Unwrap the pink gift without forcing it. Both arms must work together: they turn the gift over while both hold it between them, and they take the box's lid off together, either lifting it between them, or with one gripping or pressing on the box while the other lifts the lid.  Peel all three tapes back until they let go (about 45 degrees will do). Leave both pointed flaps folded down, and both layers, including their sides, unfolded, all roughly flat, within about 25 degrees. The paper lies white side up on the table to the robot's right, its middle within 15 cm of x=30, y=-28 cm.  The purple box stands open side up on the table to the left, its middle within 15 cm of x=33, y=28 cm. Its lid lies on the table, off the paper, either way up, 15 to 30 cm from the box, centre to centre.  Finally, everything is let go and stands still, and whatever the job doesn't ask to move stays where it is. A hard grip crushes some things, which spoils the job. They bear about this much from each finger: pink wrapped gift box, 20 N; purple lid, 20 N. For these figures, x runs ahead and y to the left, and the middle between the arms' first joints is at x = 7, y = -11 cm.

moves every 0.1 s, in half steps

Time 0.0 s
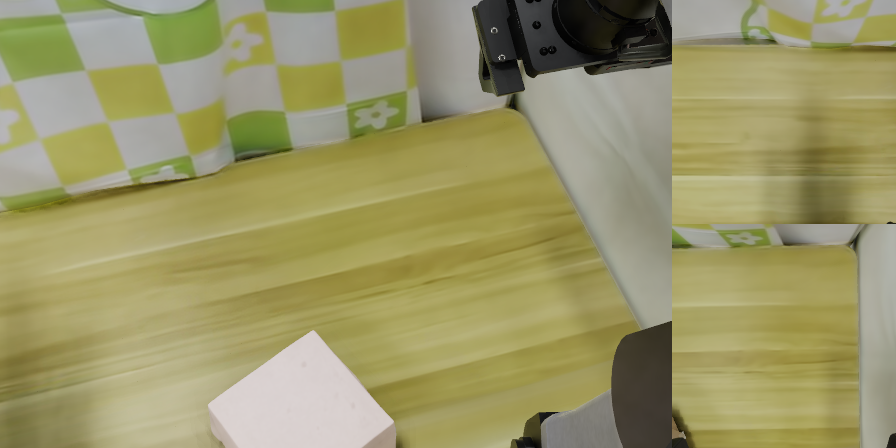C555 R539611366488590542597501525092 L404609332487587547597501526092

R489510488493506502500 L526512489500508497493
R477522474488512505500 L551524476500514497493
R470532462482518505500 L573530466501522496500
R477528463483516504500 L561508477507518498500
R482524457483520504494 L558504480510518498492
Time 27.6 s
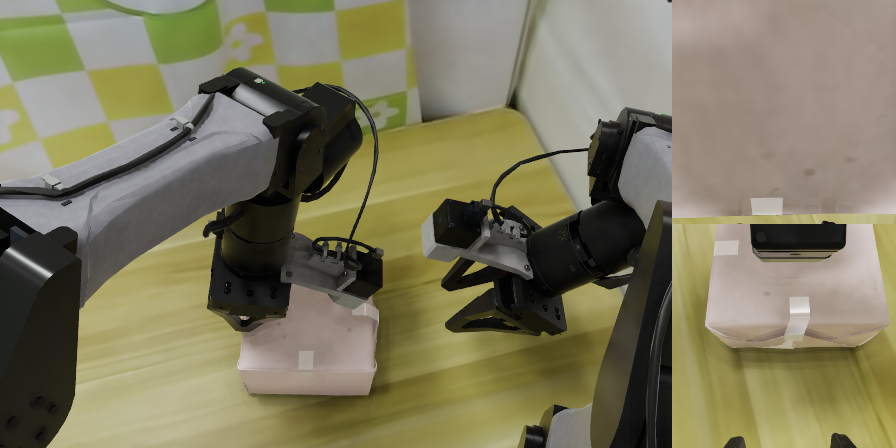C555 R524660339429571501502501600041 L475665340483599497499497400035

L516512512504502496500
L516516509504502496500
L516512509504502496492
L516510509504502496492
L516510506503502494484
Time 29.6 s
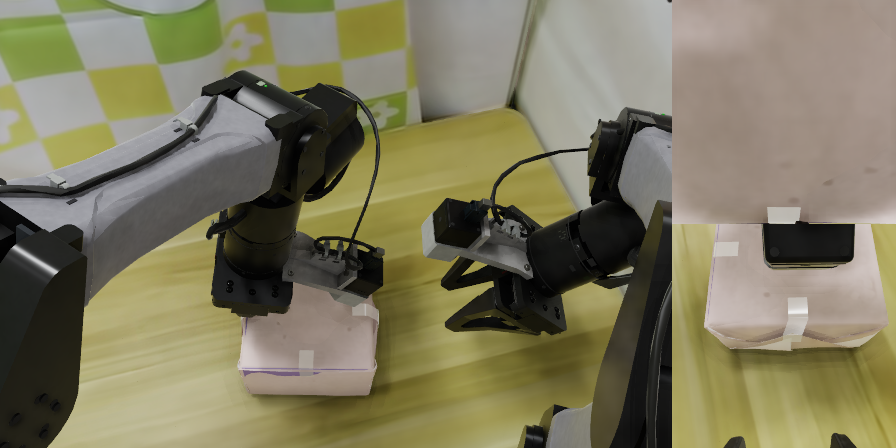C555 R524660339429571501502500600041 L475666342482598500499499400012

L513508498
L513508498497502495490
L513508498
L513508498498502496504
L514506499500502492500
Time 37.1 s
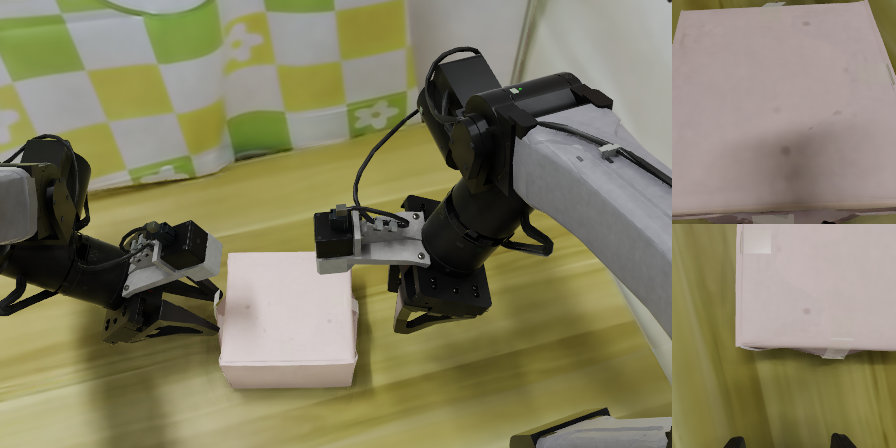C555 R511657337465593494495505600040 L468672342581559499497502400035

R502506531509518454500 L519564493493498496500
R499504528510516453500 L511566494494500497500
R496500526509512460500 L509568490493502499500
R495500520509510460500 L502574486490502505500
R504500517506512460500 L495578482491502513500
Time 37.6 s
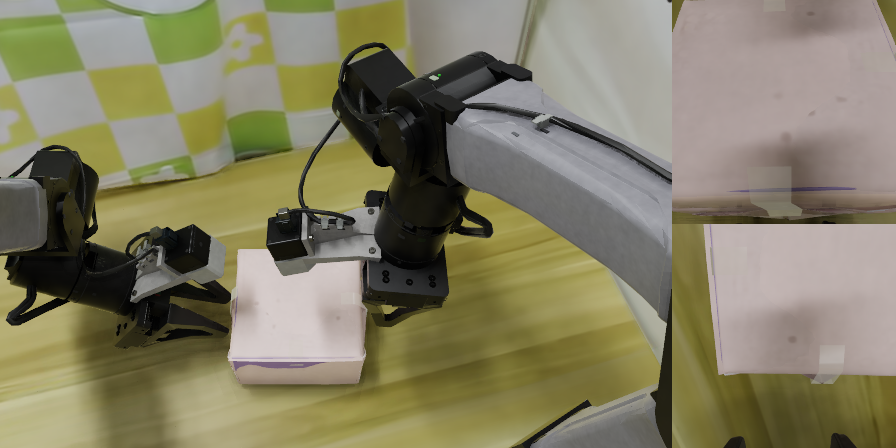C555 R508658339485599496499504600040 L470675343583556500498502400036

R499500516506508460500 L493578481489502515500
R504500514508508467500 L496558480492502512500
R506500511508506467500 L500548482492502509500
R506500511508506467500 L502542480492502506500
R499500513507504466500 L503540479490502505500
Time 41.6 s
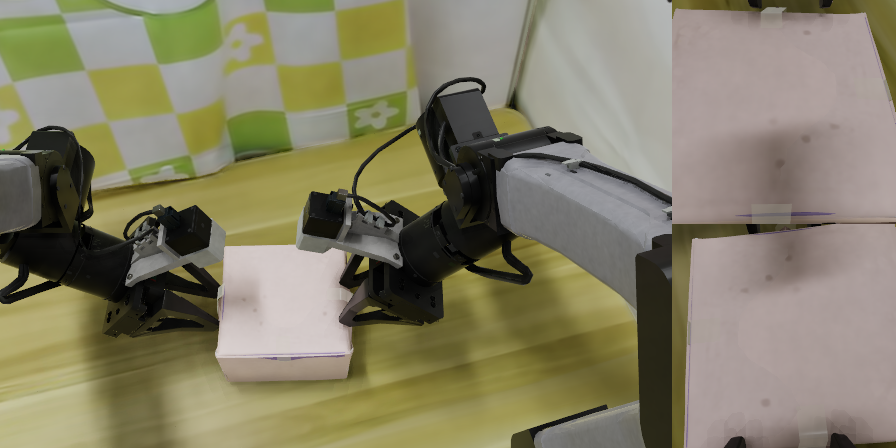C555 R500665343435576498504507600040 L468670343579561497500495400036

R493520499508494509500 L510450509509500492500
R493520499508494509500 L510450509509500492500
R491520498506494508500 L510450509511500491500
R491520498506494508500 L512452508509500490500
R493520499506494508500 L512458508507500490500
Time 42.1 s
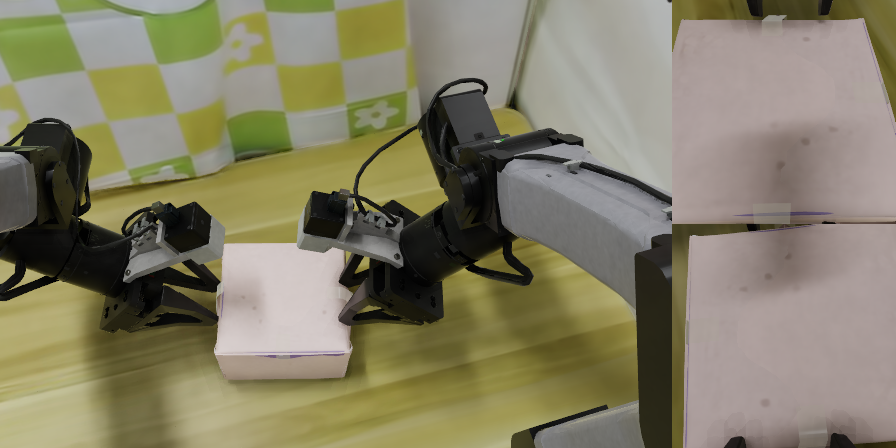C555 R500665343434576498504506600040 L468668344578562499500499400036

R493520496505494507500 L513468506502500489500
R494520495505494507500 L513476504501500490500
R494520492503496505500 L507488501500500492500
R494520492502496507500 L503496500
R495520490502496507500
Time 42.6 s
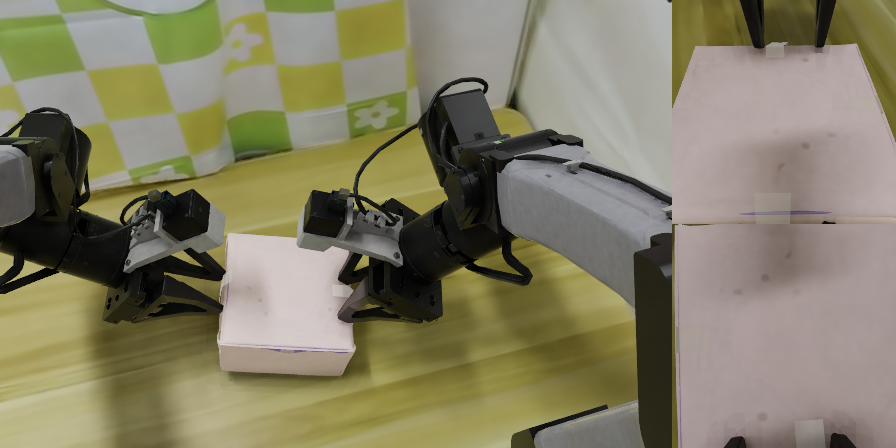C555 R499665344434575499504504600040 L470664345581559500500500400036

R495520490502496507500
R495520490502494507500
R494520489500494506500
R494520489502494507500
R494520489500494506500
R493508502505492510500 L492502503499496501500
R491496516506488514500 L485502508499494501500
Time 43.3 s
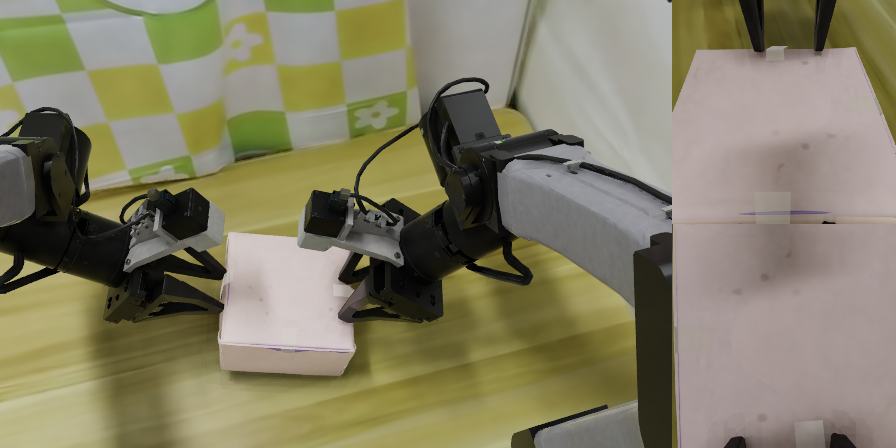C555 R499665344434575499503504600040 L470664345582558500500500400036

R487490515505488518500 L478502507
R482484514507490519500 L471504506
R468484509508492524500 L473506503
R458484508510494528500 L475512501499498504500
R461484508509496526500 L477518498499498510500
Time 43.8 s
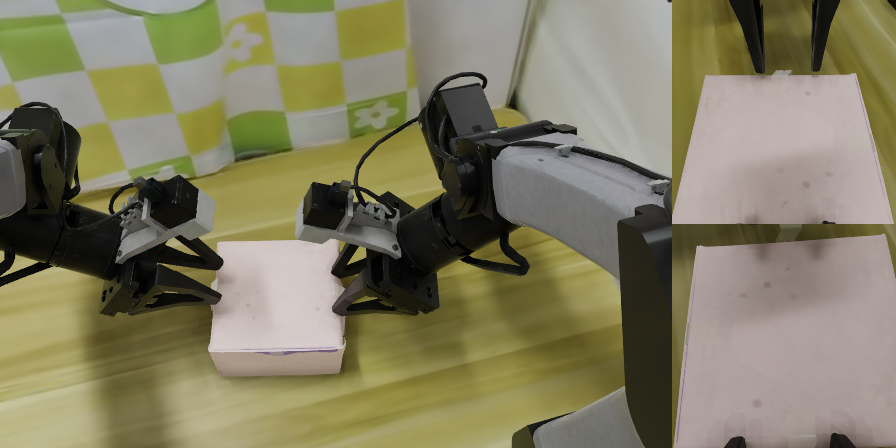C555 R497664346430571497500504600040 L469661346584554501501500400036

R459490504508496524500 L477524498498498511500
R462498501504496520500 L474528499499498513500
R467500498504496517500 L474528499499498513500
R473502500504498517500 L474528499498498514500
R479504500505498515500 L477528498496498513500
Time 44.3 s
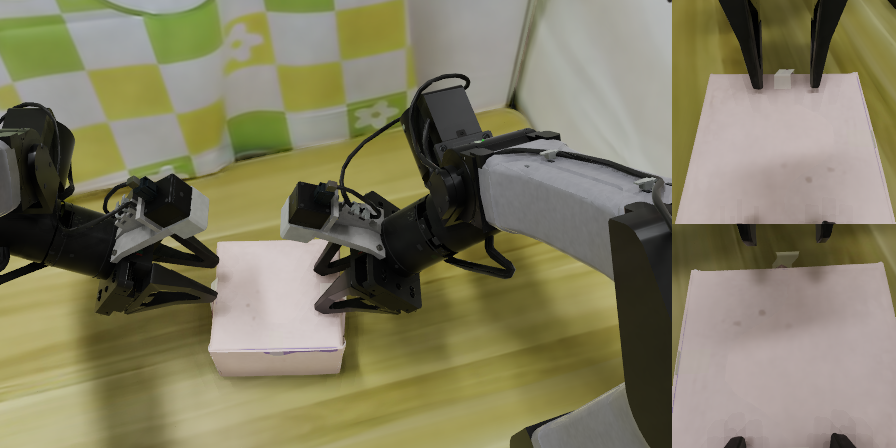C555 R493665346428569498499503600040 L468661346584554502502500400036

R486508495502498513500 L484526497496500513500
R491514492500498508500 L488524495496500510500
R497518489499500504500 L493520496496500507500
R498520487 L496516496
R498520487 L498510496
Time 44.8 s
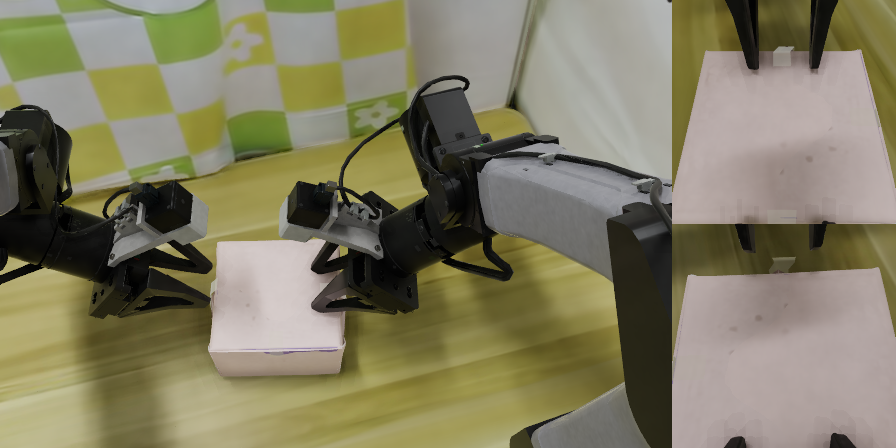C555 R493665347427568498500502600040 L466663346582558502502500400036

R498520487 L500506497
R498520487
R498520487
R499520486
R499520486
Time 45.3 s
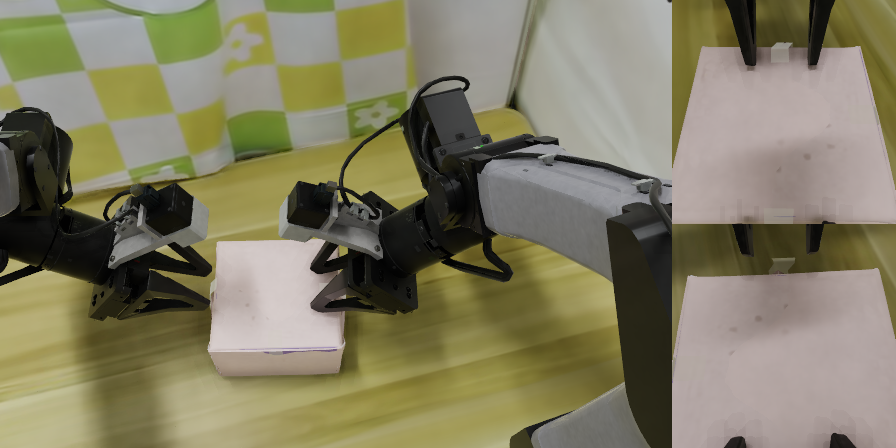C555 R493665347426568498500502600040 L466664346581558501502499400036

R499520486
R499520486
R499520486
R499520486
R499520486
R499520486
R499520486
R499520486 L504500504
R499520486 L509502508
R499520486 L510502509
R499520486 L512502508
R499520486 L512500511
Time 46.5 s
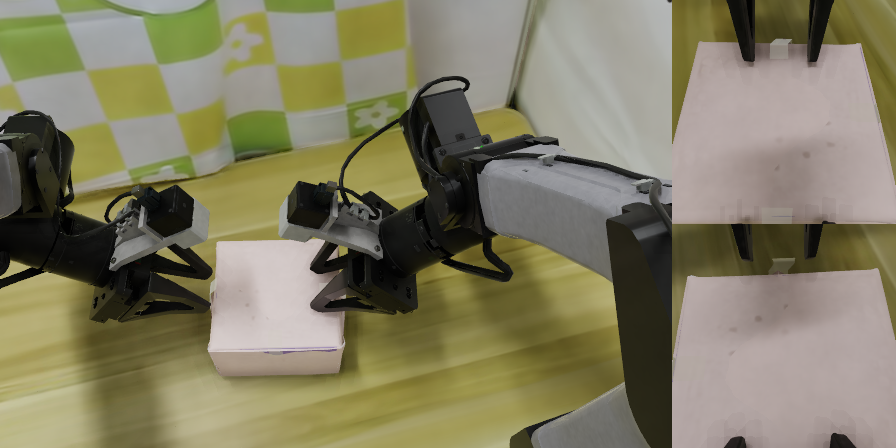C555 R492665347426568498500502600040 L466665345581558501502498400036

R499520486 L510500509503498500492
R499520486 L510500509503498500492
R499520486 L510498507503500500484
R499520486 L510496507506500500484
R499520486 L510496507506500500486
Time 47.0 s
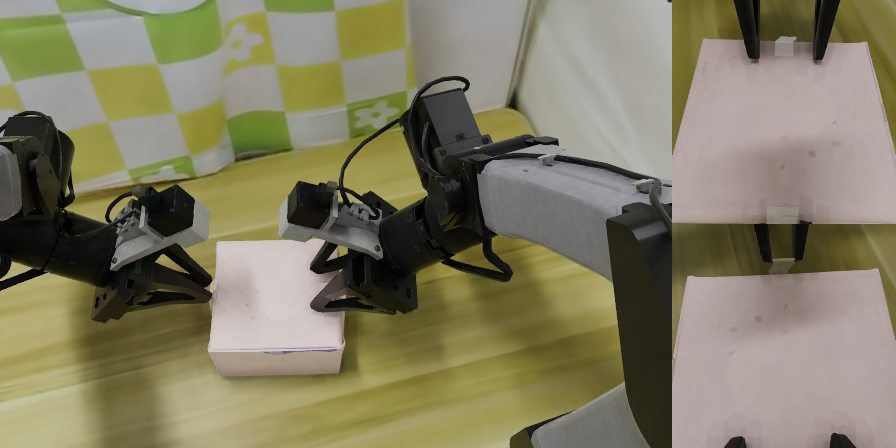C555 R492665347426568499500502600040 L466665346581558502504498400014

R499520486 L512496505503502500492
R499520486 L510494504503502500495
R499520486 L510494504503502500495
R499520486 L510496504503502500495
R499520486 L509496502
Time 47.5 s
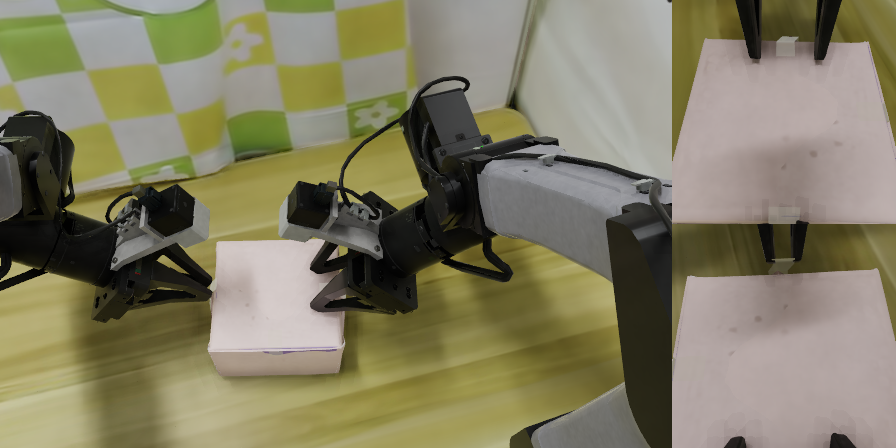C555 R492665347426568499500502600040 L466665346581558502504498400013

R499520486 L509496502
R499520486 L509494502
R499520486 L509496502
R499520486 L509496502
R499520486 L510496504
R499520486 L509496502
R499520486 L509494502
R499520486 L509496502
R499520486 L509496502
R499520486 L509496502
R499520486 L509496502
R499520486 L509496502
R499520486 L500496503
R499520486 L492498503
R499520486 L485500502
R499520486 L476502503
R499520486 L466504502
R499520486 L457508500
R499520486 L450514501
R499520486 L449520500
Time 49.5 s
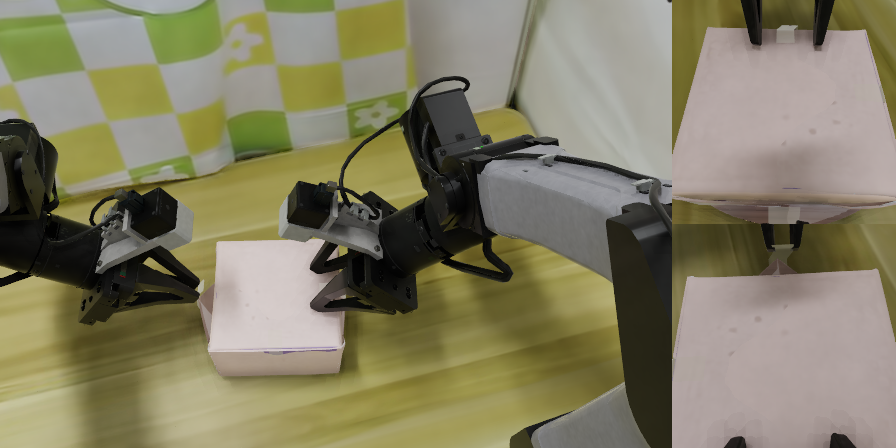C555 R492665347426567499500502600040 L462666346582557502504499400013

R499520486 L452526500
R499520486 L456528501
R499520486 L465524501
R499520486 L470524500
R499520486 L473524500
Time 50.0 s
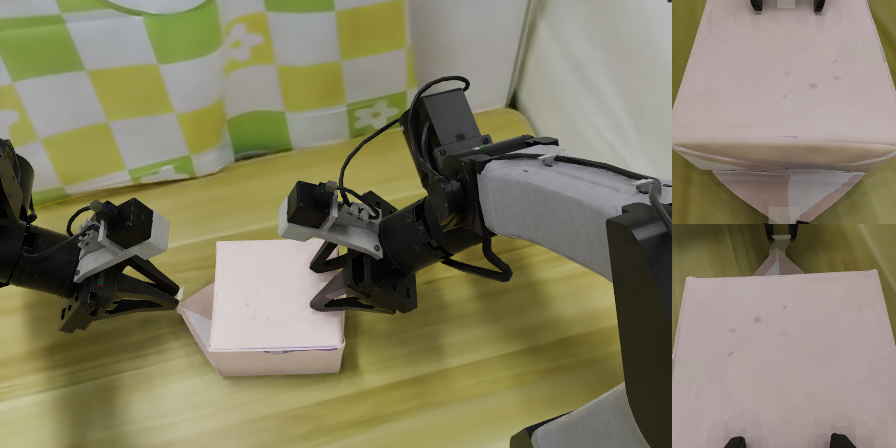C555 R492665347426567499500502600040 L457670346583556503504499400013

R501520484 L475524501
R502520486 L476524500500504506490
R502520486 L477524501500504506490
R502520486 L477522501
R503520484494498497500 L480520501
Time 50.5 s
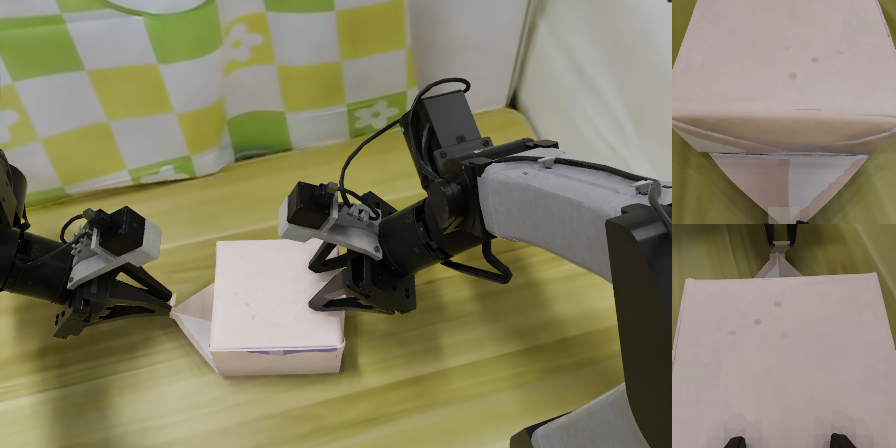C555 R492665347425567499500501600040 L455672346583556503504499400013

R503520484494498497500 L483516501
R502520486 L483516501
R502518486 L483516501
R504518487 L483516501
R504520487 L486514501500502506490
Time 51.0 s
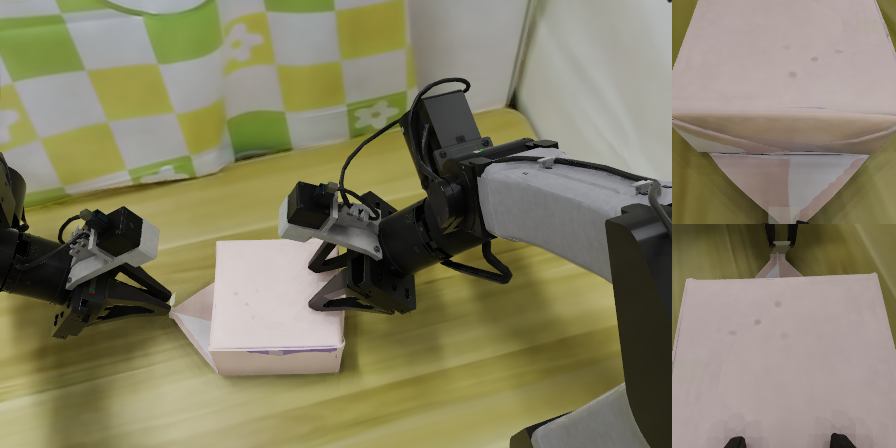C555 R492665347425566499500501600040 L455672346584555502504499400013

R504518487 L487514499500502508490
R504518487 L487514499500502508490
R504518487 L489512501500502508490
R504518487 L490512499500502508490
R504518487 L490510499500500508490
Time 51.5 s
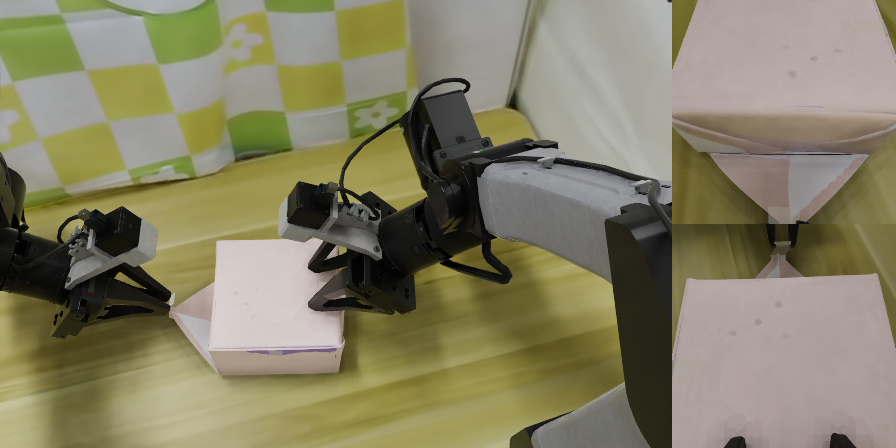C555 R492665347425566499500501600040 L455673346584554502503499400013

R504518487 L490510499500500508490
R504518487 L490510499499500507490
R504518487 L490510499499500507490
R504518487 L490510499499500507490
R504518487 L490510499499500507490
R504518487 L492510500499500507490
R504518487 L490510499499500507490
R504518487 L490510499499500507490
R504518487 L490510499499500507490
R504518487 L494506500499500507490
R504518487 L497504500499500507490
R504518487 L496504502499500507524
R504518487 L496504502500500506524
R504518487 L501498501499498501519
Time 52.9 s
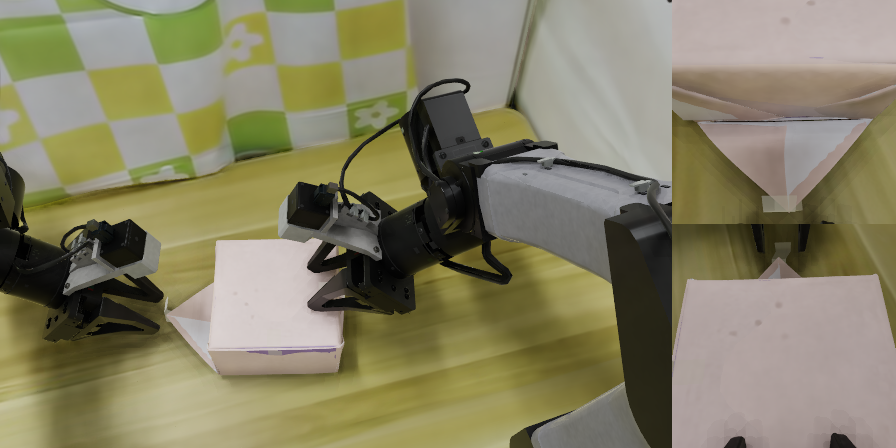C555 R492665347425566499500501600040 L451678346577564500500499400035

R504518487 L517474502499496486500
R504518487 L526462504500494479500
R505518488 L529460504500494476500
R504518487 L529460504500494476500
R504518487 L533458502502494477500
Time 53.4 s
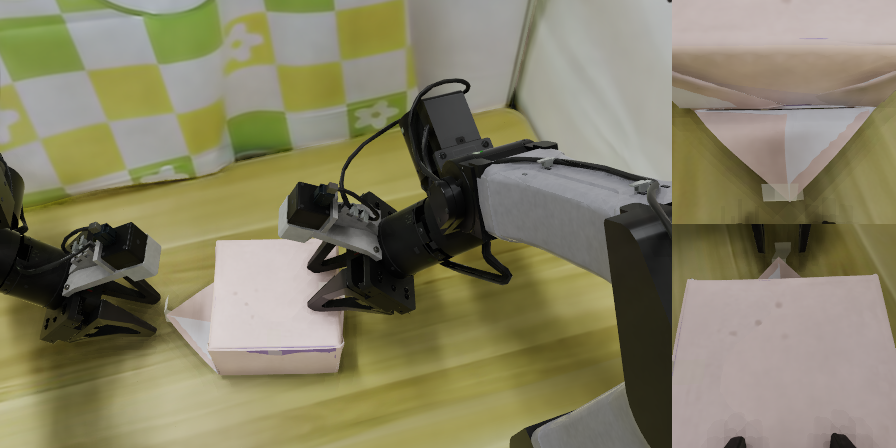C555 R492665347425566499500501600040 L451678346576565500501499400035

R504518487 L536460502500494479500
R504518487 L535462499500496482500
R505518488 L538462499503498484500
R504518487 L540462498505498486500
R504518487 L534466498505498486500
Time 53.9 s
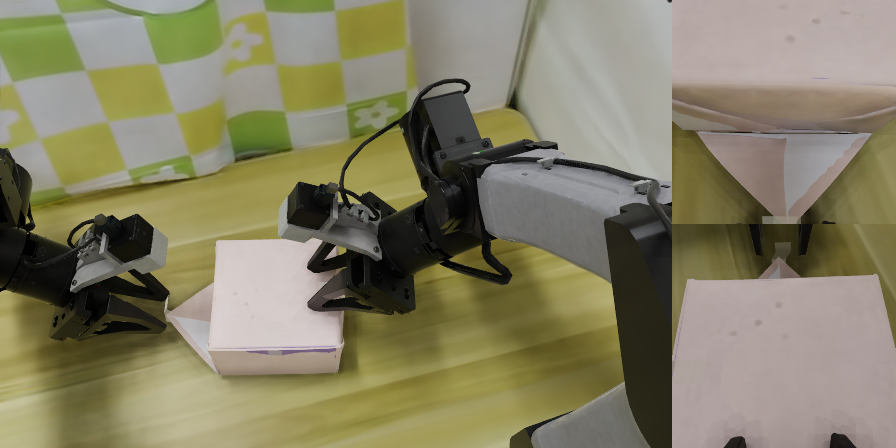C555 R492665347425566499500501600040 L454676346578563500502496400035

R504518487 L527470503506498487500
R504518487 L522474506508498485500
R504518487 L520476505509500487500
R504518487 L520476505509500487500
R505518488 L520476505509500487500
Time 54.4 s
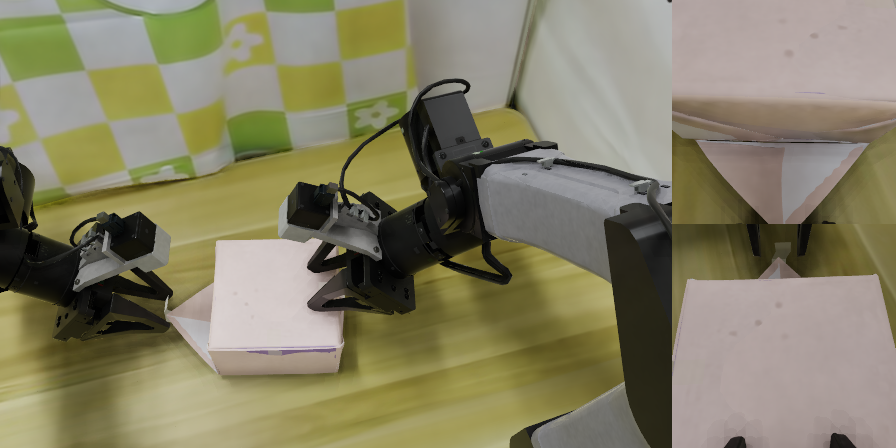C555 R492665347425566499500501600040 L455675345579561500503496400035

R504518487 L517478505508500488500
R505518488 L513484504505500491500
R504518487 L507490504504500496500
R504518487 L504498501
R504518487
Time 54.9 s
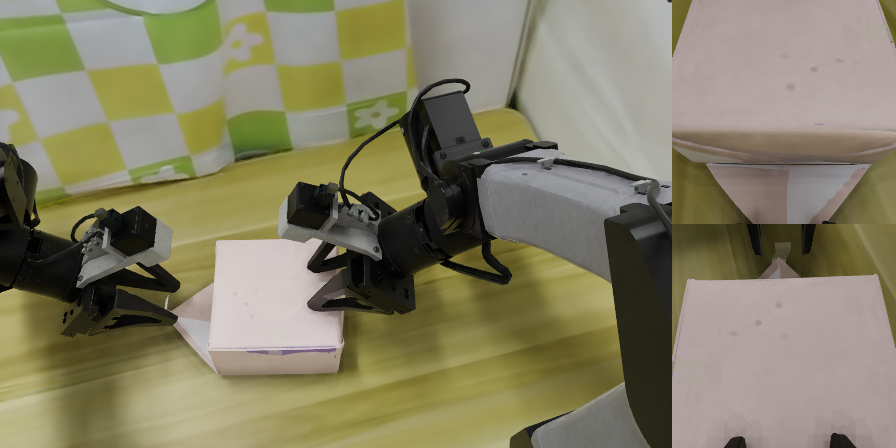C555 R492665347425566499500501600040 L457672346582558502503499400035

R504518487
R504518487
R504518487
R504518487 L508514500
R504518487 L521526500
R504518487 L524536500
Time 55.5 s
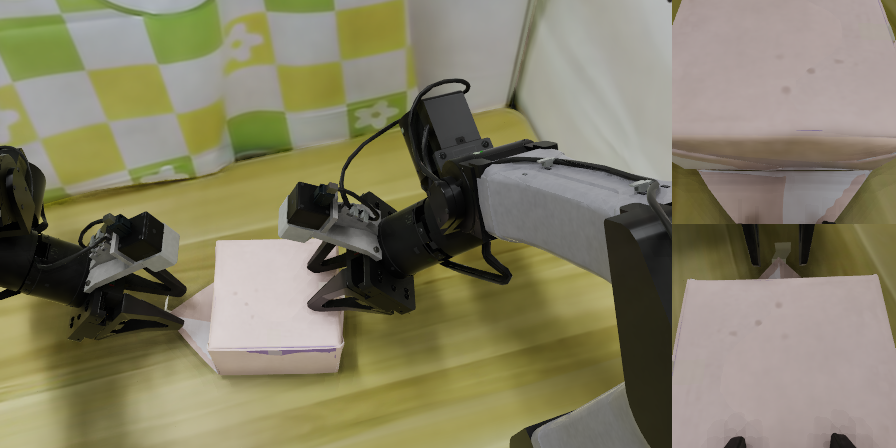C555 R492665347425566499500501600040 L459674345582558502503499400035

R504518487 L520540505
R505518488 L508540509
R504518487 L499542510
R504518487 L495548503495498503500
R504518487 L491558495492500506500
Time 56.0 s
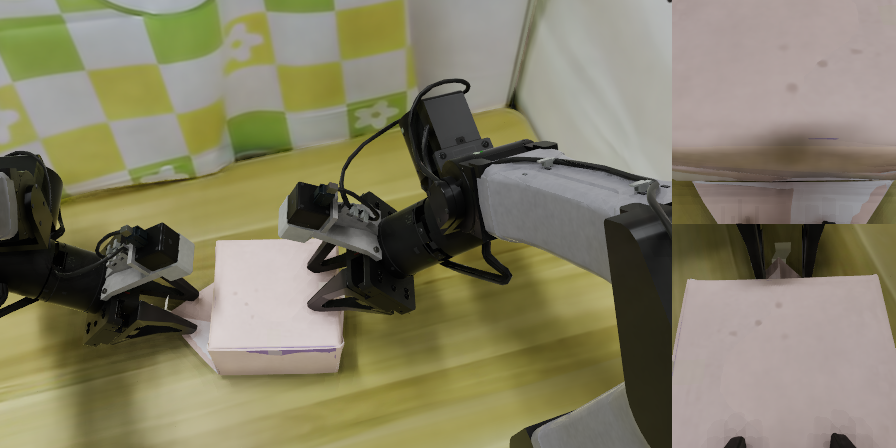C555 R492665347425566499500501600040 L461678346581558503503502400035

R509518484 L495550488491500508500
R514518478496502496500 L501542484492502506500
R524518470496504496500 L508534483492504506500
R531518463494506495500 L515530481493506507500
R539518460493508493500 L519528479493506507500
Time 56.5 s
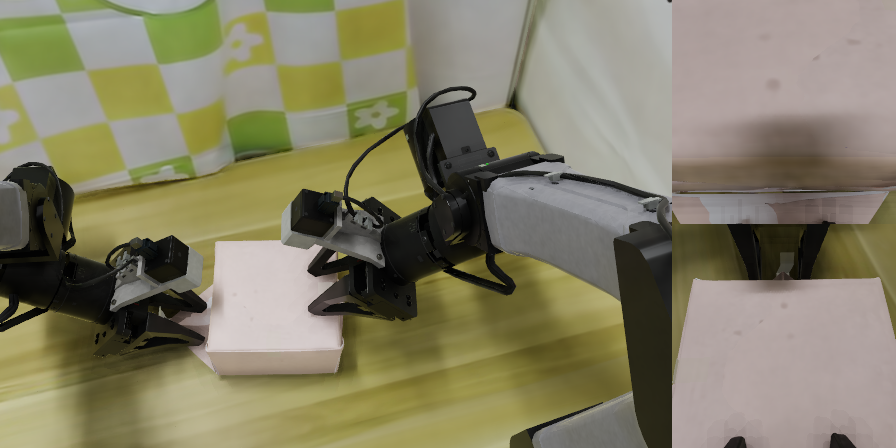C555 R492665345423564501500498600040 L463681344581558502501501400036

R540520458488508492500 L516526479493506507500
R539520460488508492500 L514526478493506507500
R534518466490504491500 L509526478492504509500
R532518464488504489500 L506526478492504509500
R533518463488504489500 L506526478491504510500
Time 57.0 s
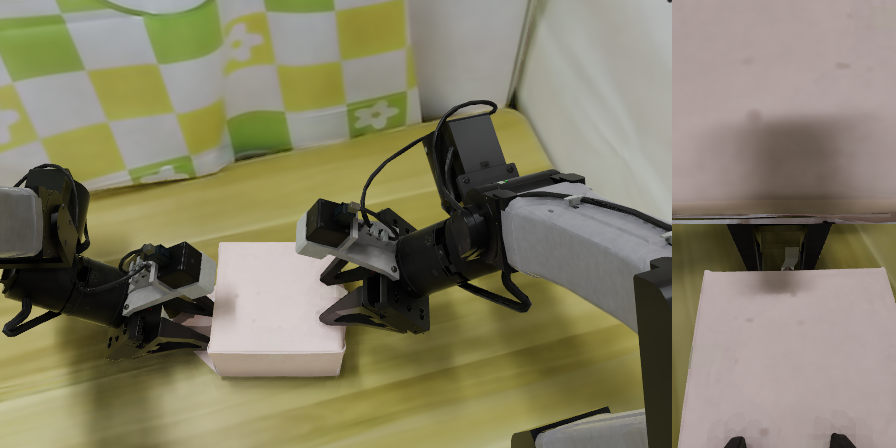C555 R495665343423563503503498600040 L466681343582557500499502400036

R535518461490504491500 L507526477491504510500
R535518461490504491500 L507526477491504510500
R531518463490502491500 L504526477491502510500
R525518466490502491500 L500526482491502510500
R522518469490500491500 L498526482491502510500
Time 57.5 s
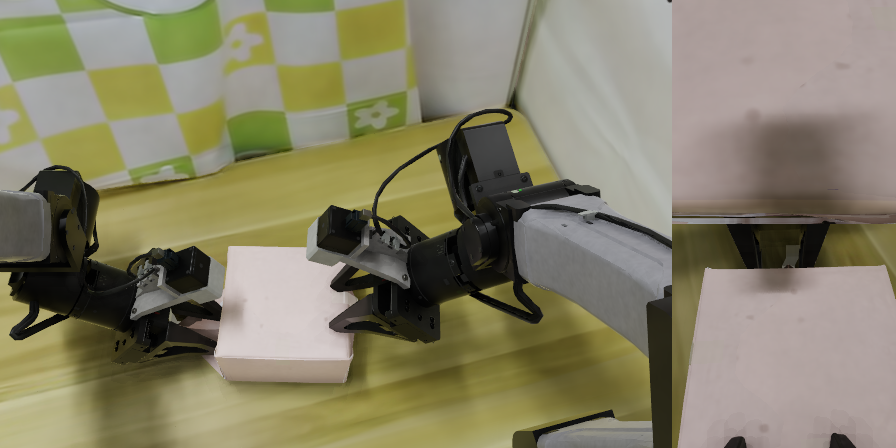C555 R497665341423564505505499600040 L468681342582557499497502400036

R521518471490500491500 L496526483491502510500
R520518472490500491500 L495526485492502509500
R520516472490500491500 L496526483492502509500
R518516473490500491500 L495526485492502509500
R518516473490502491500 L495526485492502509500
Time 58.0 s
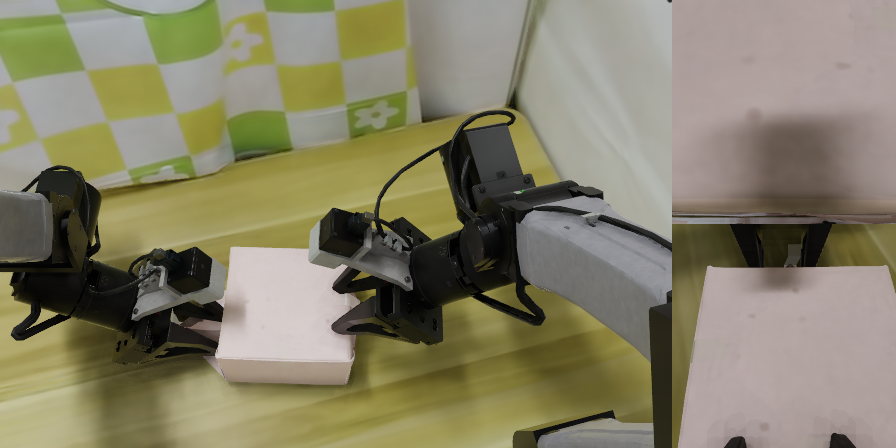C555 R498665341423564505504498600040 L469681342582557499497502400036

R514516475488502492500 L494524486492500509500
R513516477488502492500 L494524486492500509500
R512516478488500492500 L491524486492500509500
R512516478488500492500 L492524488492500509500
R512516478487502494500 L492524488492500509500
R512516478487502494500 L492524488492500509500
R512516478487502494500 L492524488492500509500
R512514478487502494500 L492524488492500509500
R512514478487502494500 L492524488492500509500
R510514480487502494500 L492522488492500509500
R512516478487502494500 L492522488492500509500
R512516478487502494500 L492522488492500509500
R512516478487502494500 L492522488492500509500
R517516475487502494500 L498522485492500509500
R522516469487502494500 L503522479492500509500
R528516466488502492500 L510522474492500509500
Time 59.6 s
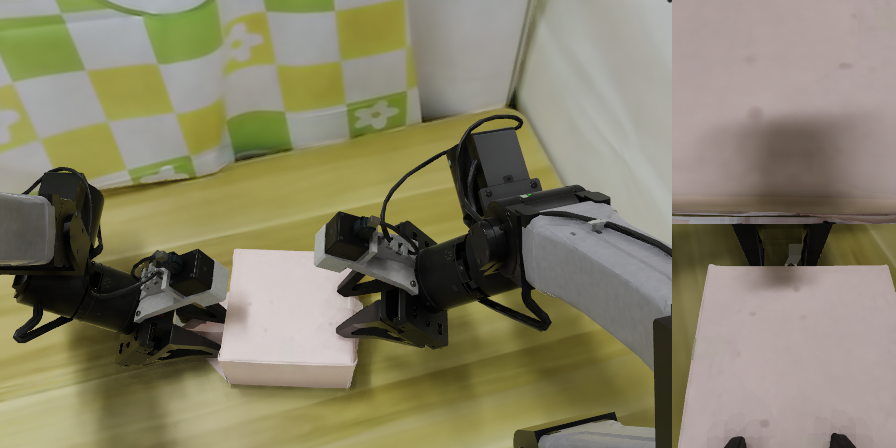C555 R499665340423564505505498600040 L470681341582557499497502400036

R531516463488500492500 L514522472492500509500
R529516464488500492500 L513522474492500509500
R525514466490498493500 L511522475492500509500
R518514471490498493500 L507522480492500509500
R513514474490498493500 L503522484491500508500
